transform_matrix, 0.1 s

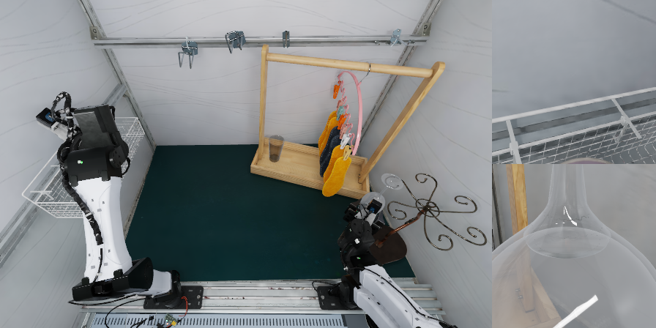R 251 -396 194, 74 -67 -1, -67 -74 0, 68. L 272 502 485, 39 88 -27, 92 -35 18, 42. Camera -130 40 866, 66 1 -75, 0 -100 -1
right matrix: 0.008 -0.675 0.738 0.251 -0.002 -0.738 -0.675 -0.396 1.000 0.004 -0.008 0.194; gripper: 0.068
left matrix: -0.065 0.919 0.389 0.272 0.323 -0.349 0.880 0.502 0.944 0.183 -0.274 0.485; gripper: 0.042

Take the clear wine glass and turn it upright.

right matrix: 0.003 -0.675 0.738 0.252 -0.005 -0.738 -0.675 -0.397 1.000 -0.002 -0.005 0.206; gripper: 0.061
left matrix: -0.059 0.881 0.469 0.275 0.370 -0.417 0.830 0.480 0.927 0.223 -0.301 0.479; gripper: 0.046
